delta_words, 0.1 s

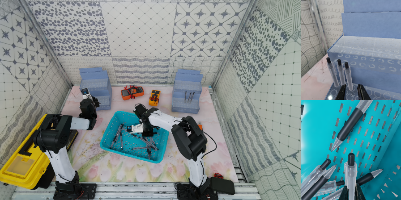R -22 853 428, -10 99 12, -8 -13 99, 9. L -397 746 633, -37 14 92, 93 5 37, 18. Camera 888, 0 78 63, 100 -1 0

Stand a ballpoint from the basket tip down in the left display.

R up 51 tipright 1 close 9 L tipaway 0 close 1
